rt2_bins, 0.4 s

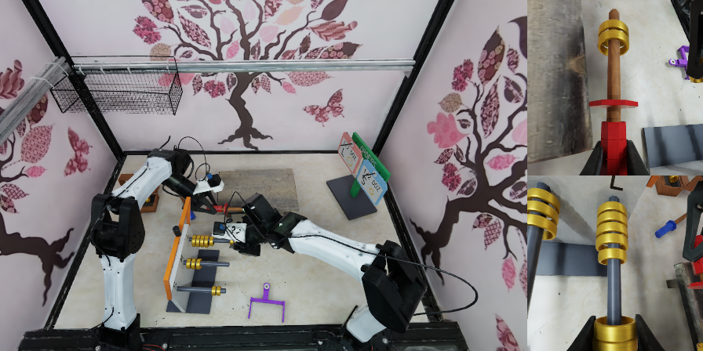R 247 26 143, 21 64 -74, 98 -7 21, 36. L 370 101 133, -23 -70 -68, -97 13 20, 20. Camera -124 -51 889, 64 -2 -77, -2 -100 0

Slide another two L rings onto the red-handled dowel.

0 141 95 130 123 114 129 175 128 128 128 128 128 128 255
